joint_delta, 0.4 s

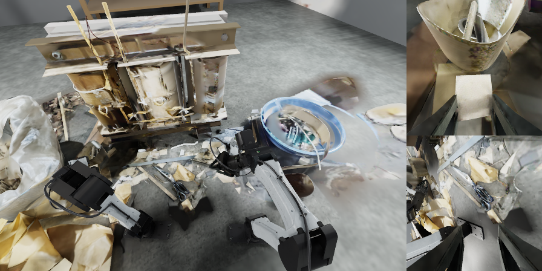R joints 17 64 60 -60 -38 34, 205 -60 208, 16 68 -71, -9 -71 -70, 40. L joints 66 102 47 8 31 26, 251 572 49, 72 32 -62, 44 -90 4, 37. Camera -126 -25 829, 63 3 -78, 4 -100 -1

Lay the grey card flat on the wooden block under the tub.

R500500500500500500499 L513546513552501507463
